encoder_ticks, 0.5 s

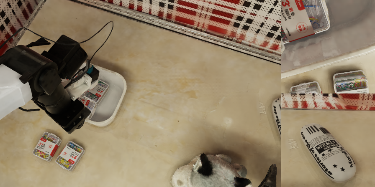R joints 3 90 15 63 4 -2, 378 -303 110, 98 -4 -22, -3 -100 5, 90. L joints -11 102 86 -72 0 9, 329 245 125, 3 -2 -100, -33 -94 1, 68. Camera 169 -13 787, 38 16 -91, 36 -93 -1
2077,3070,2221,2761,2096,2031,90,1928,3209,3023,1231,2048,2147,68

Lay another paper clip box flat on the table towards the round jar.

2077,3070,2221,2761,2096,2031,90,2010,3291,3134,1207,2047,2115,67
